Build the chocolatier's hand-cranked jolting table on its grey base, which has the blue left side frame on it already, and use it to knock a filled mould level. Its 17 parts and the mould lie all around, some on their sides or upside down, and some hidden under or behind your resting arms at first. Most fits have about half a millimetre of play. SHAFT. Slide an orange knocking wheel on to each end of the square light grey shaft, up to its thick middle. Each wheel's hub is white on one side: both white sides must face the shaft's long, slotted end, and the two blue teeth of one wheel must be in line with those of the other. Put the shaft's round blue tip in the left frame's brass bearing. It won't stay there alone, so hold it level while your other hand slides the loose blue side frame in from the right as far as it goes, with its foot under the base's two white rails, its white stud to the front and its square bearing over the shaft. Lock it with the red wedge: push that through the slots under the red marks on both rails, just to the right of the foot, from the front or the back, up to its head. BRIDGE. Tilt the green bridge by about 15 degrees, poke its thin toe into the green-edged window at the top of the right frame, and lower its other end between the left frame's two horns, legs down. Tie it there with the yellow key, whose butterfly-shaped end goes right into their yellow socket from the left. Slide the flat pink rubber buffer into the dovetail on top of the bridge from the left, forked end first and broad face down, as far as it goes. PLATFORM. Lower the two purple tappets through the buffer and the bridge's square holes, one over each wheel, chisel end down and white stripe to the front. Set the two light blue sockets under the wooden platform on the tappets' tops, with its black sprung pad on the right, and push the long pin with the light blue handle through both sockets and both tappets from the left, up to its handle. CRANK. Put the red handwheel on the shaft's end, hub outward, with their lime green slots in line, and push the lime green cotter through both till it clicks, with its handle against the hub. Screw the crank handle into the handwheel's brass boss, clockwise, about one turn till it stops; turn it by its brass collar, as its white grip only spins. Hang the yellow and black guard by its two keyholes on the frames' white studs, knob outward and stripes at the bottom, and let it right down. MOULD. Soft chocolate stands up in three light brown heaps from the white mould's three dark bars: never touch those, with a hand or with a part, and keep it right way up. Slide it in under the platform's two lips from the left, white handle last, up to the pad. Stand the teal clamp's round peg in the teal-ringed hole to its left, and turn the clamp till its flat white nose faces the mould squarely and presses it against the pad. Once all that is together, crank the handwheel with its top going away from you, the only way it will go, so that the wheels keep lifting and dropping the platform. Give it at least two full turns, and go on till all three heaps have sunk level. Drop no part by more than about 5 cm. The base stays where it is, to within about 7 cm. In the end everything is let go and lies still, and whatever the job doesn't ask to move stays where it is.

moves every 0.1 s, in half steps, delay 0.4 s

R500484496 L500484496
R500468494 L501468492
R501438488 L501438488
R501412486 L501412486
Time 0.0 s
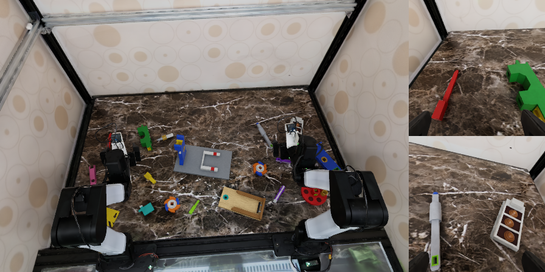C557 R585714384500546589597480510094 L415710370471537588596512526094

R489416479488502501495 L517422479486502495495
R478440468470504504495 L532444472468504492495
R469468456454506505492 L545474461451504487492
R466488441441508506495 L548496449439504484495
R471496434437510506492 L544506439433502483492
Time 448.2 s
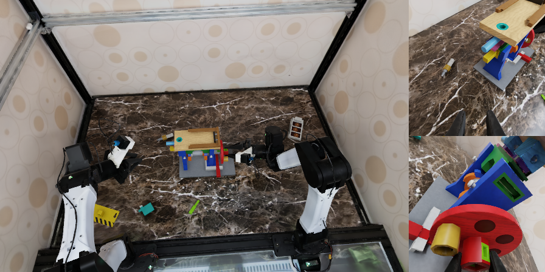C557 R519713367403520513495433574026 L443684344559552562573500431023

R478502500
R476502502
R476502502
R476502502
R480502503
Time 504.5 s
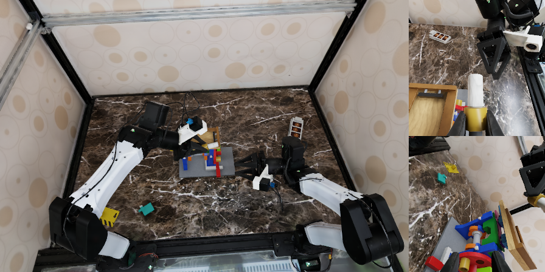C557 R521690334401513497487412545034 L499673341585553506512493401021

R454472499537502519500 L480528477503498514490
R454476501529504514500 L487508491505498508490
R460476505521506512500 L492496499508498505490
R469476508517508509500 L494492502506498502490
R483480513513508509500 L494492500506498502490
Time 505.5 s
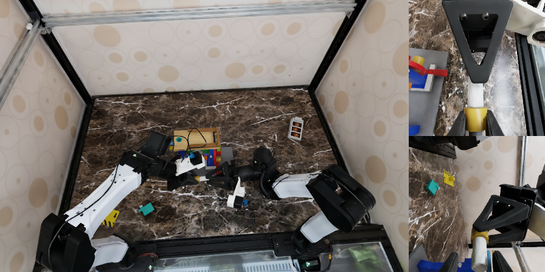C557 R500691328401506486493401512034 L493690327574567503513490401021

R498488504506504504500
R498490502506502504500
R500492500
R500496500
hold
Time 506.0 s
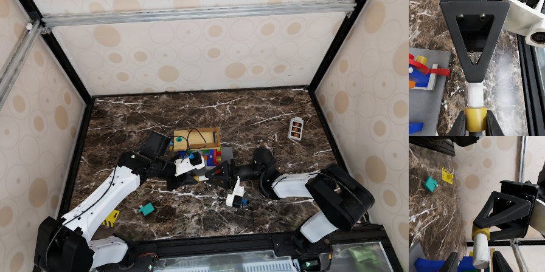C557 R500690328401505488494401510034 L492690327574568504513492401021

hold
hold
hold
R488502497498498500500
R476504496498496502500
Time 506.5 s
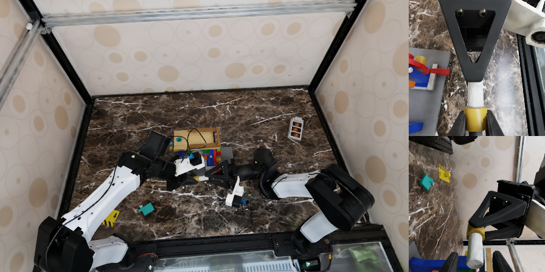C557 R500689329401503489496400508034 L492690327574568504513492401021

R476504496
R476504502
R480500503
R478500502
R482504503
R484506505
R484504505
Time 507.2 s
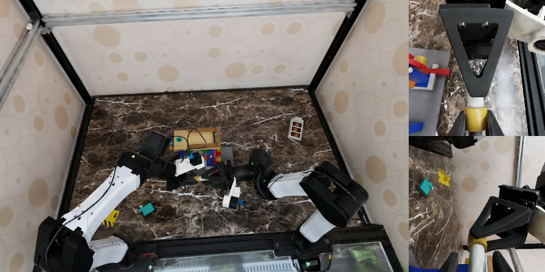C557 R496689327401502486496400508034 L492690327574568504513492401021

R484502505
R486504505
R488506505
R492506505
R494504504
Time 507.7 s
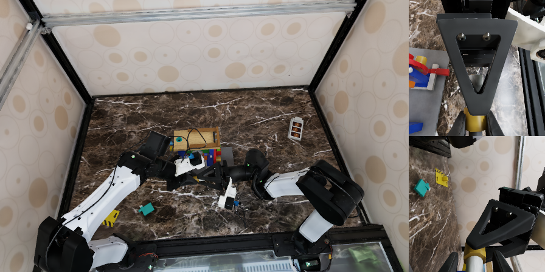C557 R493689327401502486497400508034 L492690327574568504513492401021

R496504504
R498504504
R498504504
R498504504
R498504504498500500465
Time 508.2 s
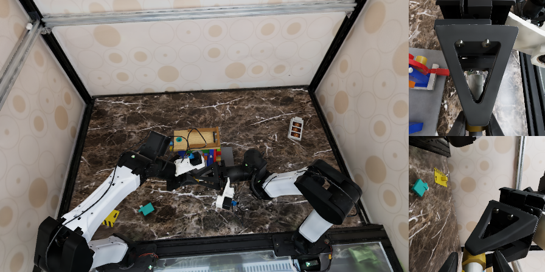C557 R492689327401502486497400508034 L492690327574568504513492401021

R498504502498500500465
R500502502500500500480
R500502502500502500480
R500502502500502500480
hold
hold
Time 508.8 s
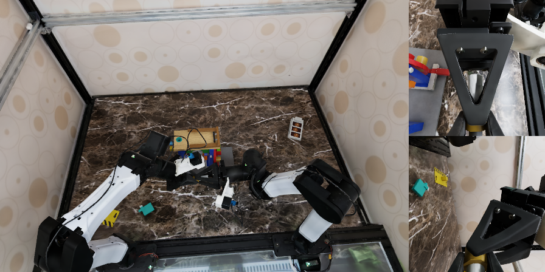C557 R491689327401502486497400508021 L492690327573568504513492401021

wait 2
L500500500500502498514
L500500500500502498513
L500500500500502498512
R500500496 L500500500
R500500494
R502500494
R502500494 L494496500
R502500496 L488490499
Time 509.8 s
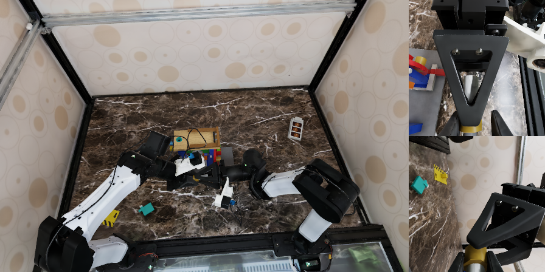C557 R491689328401502488497400509021 L493690327574567503513491401033

R502500496 L468472498
R502500496 L450456497
R502500496 L456464493
R502500496 L473478484
L488494477
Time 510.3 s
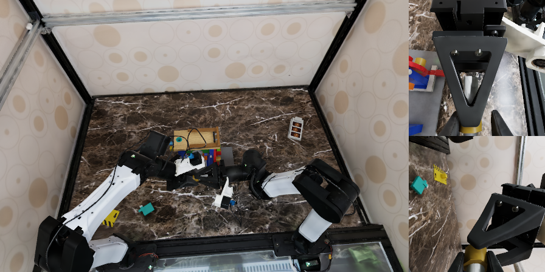C557 R491689328401502488497400508021 L491688328574567504512492401033

L491496483
L491496489
L493494491
L492494493
L496496496
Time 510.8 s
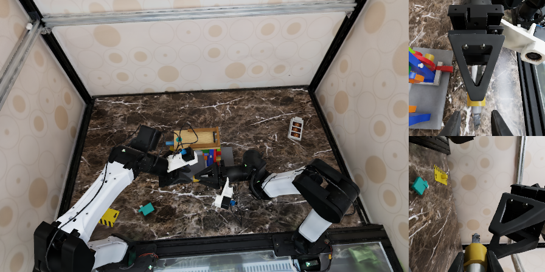C557 R491690328401502488497400509021 L487685328574567503512491401033

hold
hold
hold
hold
hold
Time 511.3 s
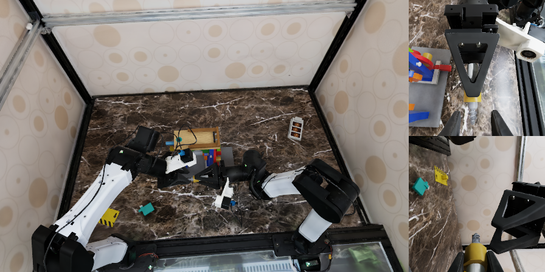C557 R491690327401502487497400509021 L486684326574567503512492401033

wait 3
R521508519496500498490 L491498509500494500500
R540516537494498496490 L485496517500488498500
R576524559490498493490 L466490534501476492500
R601532571487498491490 L451484547501464488500
R618540568482494493490 L428478561503452484500
R622546559478492494490 L411478568503444480500
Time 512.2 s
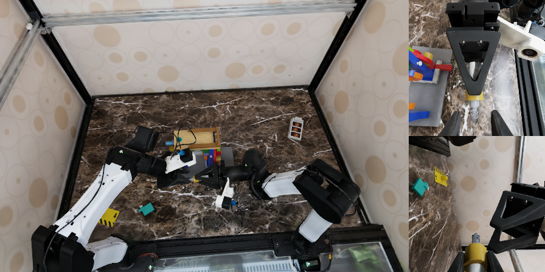C557 R493689329401502487497400509021 L485684328574567505514491401033

R608564558476494498490 L395486565507442480500
R596578561476496500490 L386496556511444483500
R576584559480500501490 L379512538517450489500
R564576557488502503490 L376522525522454496500
R539560541492502503490 L403522513520466499500
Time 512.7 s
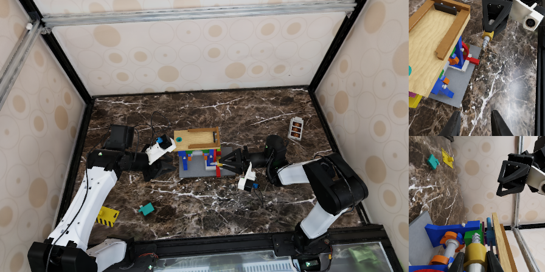C557 R517695347400504494495402518021 L468680339573560532545491411033

R518552527492502503490 L431516509520478503500
R493530514 L467506508516492505500
R479512509 L487504507512498503500
R481500509 L500502506508502503500
R487500509 L500502504506502502500
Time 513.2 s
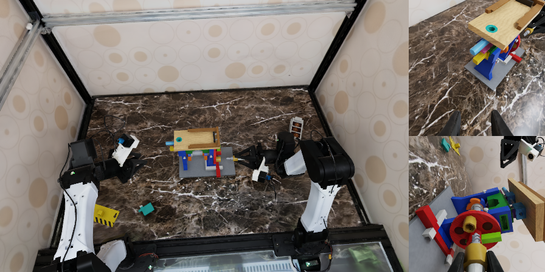C557 R529711357400504498496405530021 L444683343560554559572495431033

R495506510 L500504504
R497510510494502500490 L500504502
R497512510494502500490 L500504502
R497514510494502500490
R497512508494502498490
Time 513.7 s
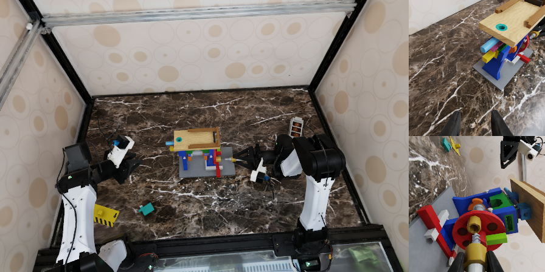C557 R527710357400502497497404528021 L443683344559552562573498432033

R498506504
hold
hold
R500496500
R500494500
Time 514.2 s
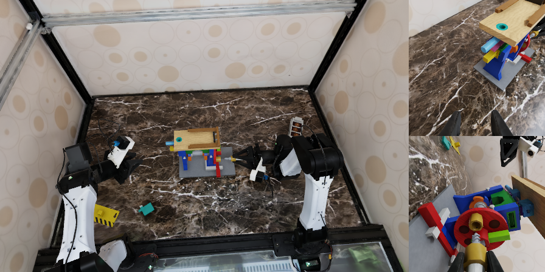C557 R527712359400503498497405531021 L443684344559552562573500431033

R500492500
R500492500
R500494500
hold
hold
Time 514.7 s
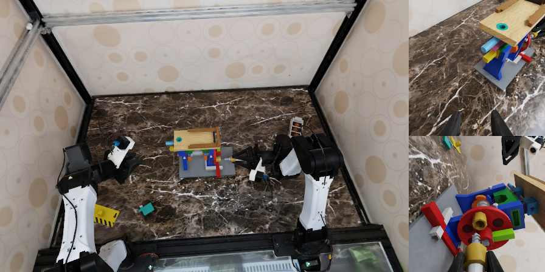C557 R526713359400503498496405532021 L443684344559552562573500431033

hold
R494498500
R490498497
R486498499
R484498499
R488500501
R492500503
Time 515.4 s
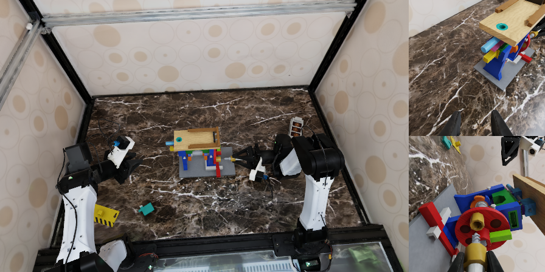C557 R526712358400503497496405530021 L443684344559552562573500431033

R496502504
R498504504
R498504502
R498504502
R498506502
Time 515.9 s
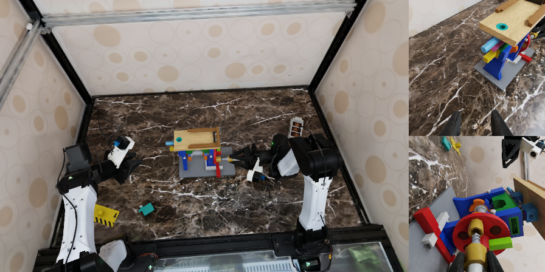C557 R524711358400503497496404529021 L443684344559552562573500431033

R500506502
R500506500
R500508500
R500508500
R500506500
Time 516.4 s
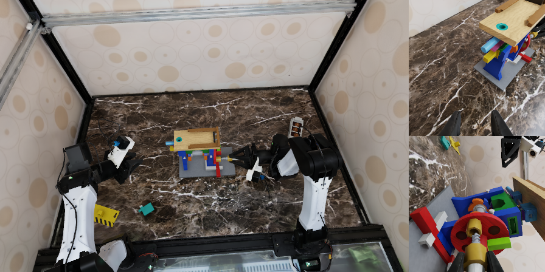C557 R523711358400503497497404529021 L443684344559552562573500431033

hold
hold
hold
R498502500
R494502500
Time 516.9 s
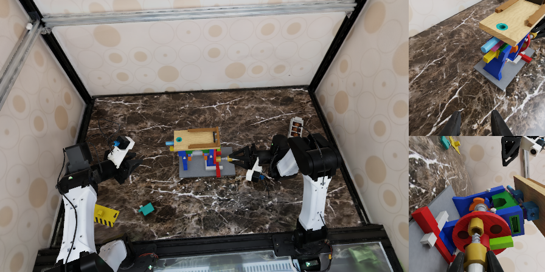C557 R523712358400503498496405530021 L443684344559552562573500431033

R490502499
R488500499
R488498499
R488498501500502498490
R486498501
R486498501
R488496501
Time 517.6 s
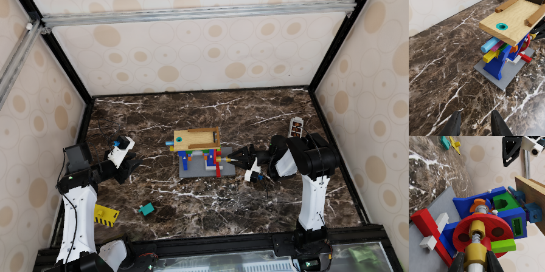C557 R521712358400503497496405531021 L443684344559552562573500431033

R490496501
R494496502
R496494502
R496494502
R496494502
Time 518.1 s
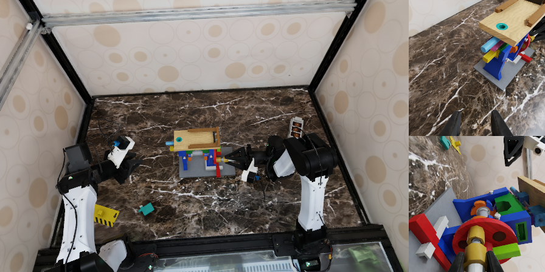C557 R519713358400504498495405531021 L443684344559552562573500431033

R496494500
R496494500
R496494500
R498494500
R498496502
R498494502
R498494500
R498494500
R498494500
R498496500
R498496500
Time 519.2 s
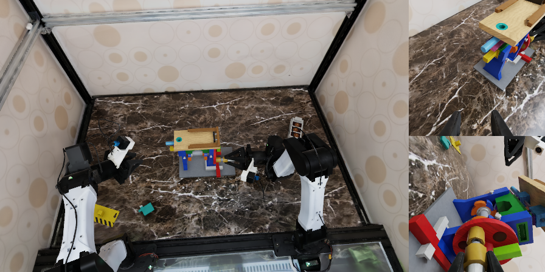C557 R519713358400504498495405532021 L443684344559552562573500431033

hold
R496496502484500499490
R496496502464500497490
R494496502430502497490
R492496501402504497490
R494498502384504496490
R494498502376504495490
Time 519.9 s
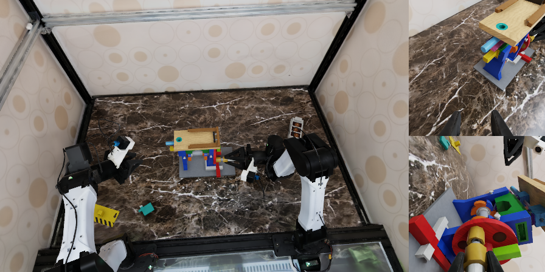C557 R519712358400505497495407537021 L443684344559552562573500431033

R494498502372506495490
R494498504370506495490
R494498502368506495490
R494498502368506497490
R494498504368506497490
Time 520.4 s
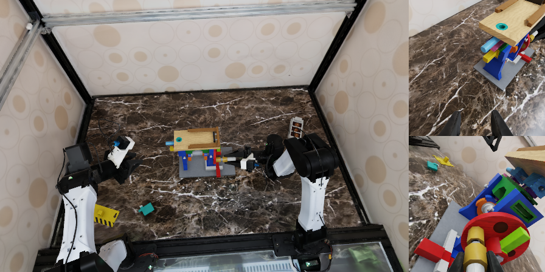C557 R518713358400505497495447585021 L443684344559552562573500431033

R494500502368506497490
R496500502370506497490
R496502502372504497490
R494502504372506495490
R496504502372506495490
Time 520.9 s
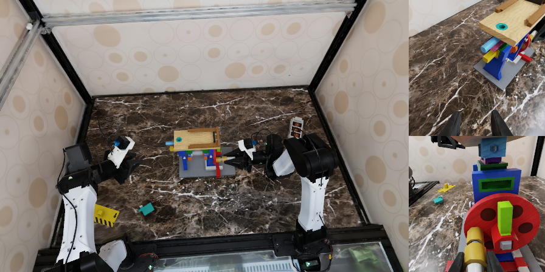C557 R518713358400506497499525597021 L443684344559552562573500431033

R496506502372506495490
R496504502372506497490
R496504502370506497490
R496504502372506497490
R496504502392504496490
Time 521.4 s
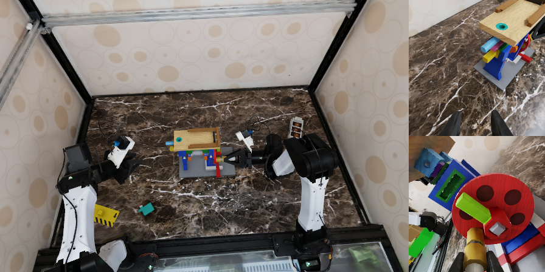C557 R518713357400507496504586551021 L443684344559552562573500431033

R496506502412504498490
R496506502444502498515
R496506502468502500515
R496506502486500501513
R506508502494500502500
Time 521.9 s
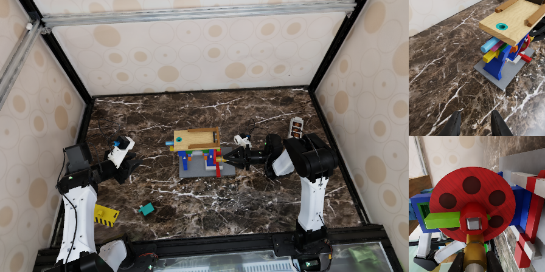C557 R518713357400506496507598481021 L443684344559552562573500431033

R512508505
R512510505
R510508501
R508504501
R506500500
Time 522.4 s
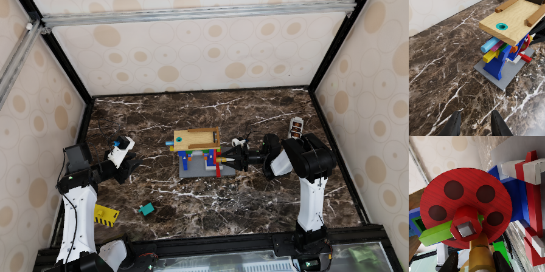C557 R515712357400506495507594468034 L443684344559552562573500431033

R504500498
R502502496
hold
hold
hold
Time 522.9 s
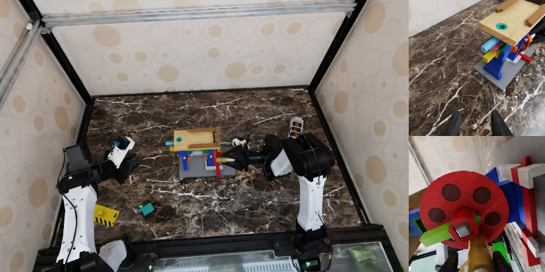C557 R516713357400505495507595469034 L443684344559552562573500431033

hold
R502502500538498501500
R504502500578496503500
R504504498612494504500
R504504498628492505500
R504504498638492506500
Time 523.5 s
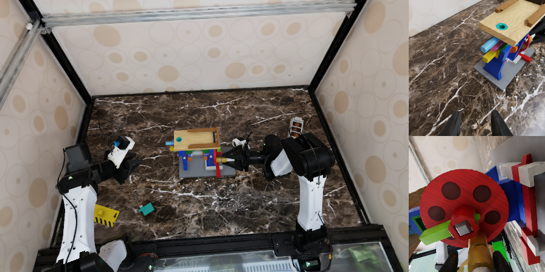C557 R516713357400505495506596471034 L443684344559552562573500431033

R504504498642492508500
R504502500644492508500
R502502500646492508500
R500498500648492508500
R500498502648494508500
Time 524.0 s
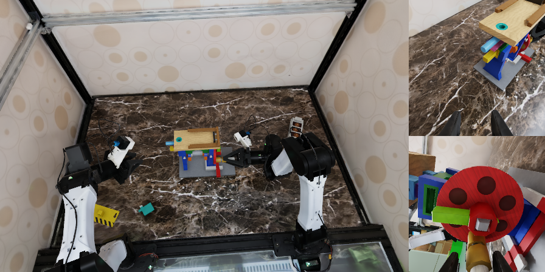C557 R517714357400506495503591542034 L443684344559552562573500431033

R500498502648494508500
R500498502648494508500
R500498502648494508500
R500498502648494508500
R500498502648494508500
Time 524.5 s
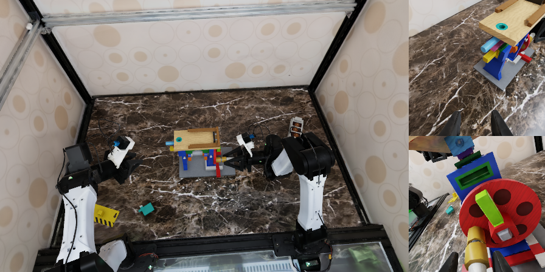C557 R518714358400505495496528596034 L443684344559552562573500431033

R500498502648494508500
R500498502646494508500
R498498502646494508500
R498498502606496505500
R498498502564498502500
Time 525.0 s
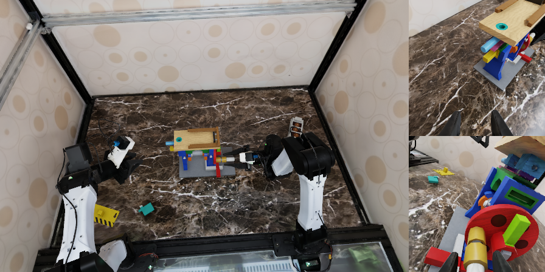C557 R518714358400504495493443582034 L443684344559552562573500431033

R500500502532498502500
R500500502514498501500
R498500502506500500465
R498502502502500500465
R498502500498500498479
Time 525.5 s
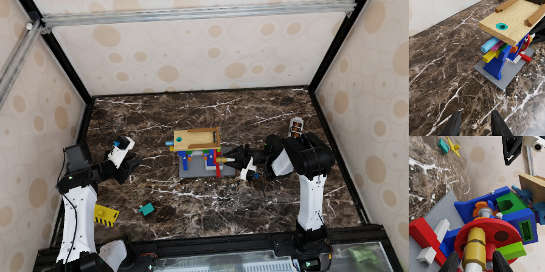C557 R518713358400504495495406535034 L443684344559552562573500431033

R498502500498500498479
R498502500496500500479
hold
hold
hold
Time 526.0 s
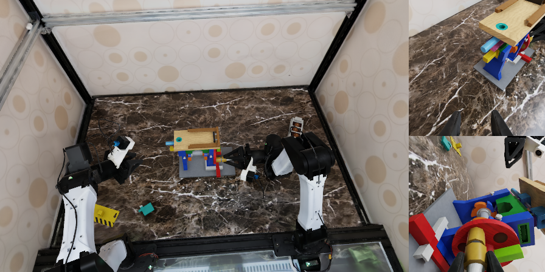C557 R518713358400504495495405530021 L443684344559552562573500431033

hold
R500500500478502498490
R498500502460502497490
R496500502428504495490
R496500502402504493490
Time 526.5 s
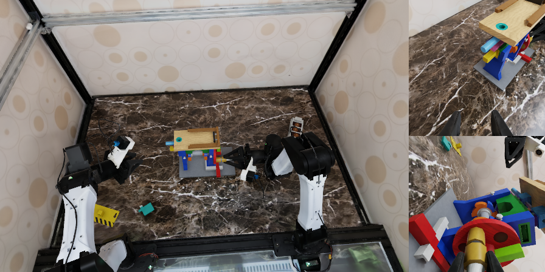C557 R518713358400504495495405532021 L443684344559552562573500431033

R496500502384506492490
R496500502376506491490
R494500502372506491490
R494500502370506491490
R494500502368506491490
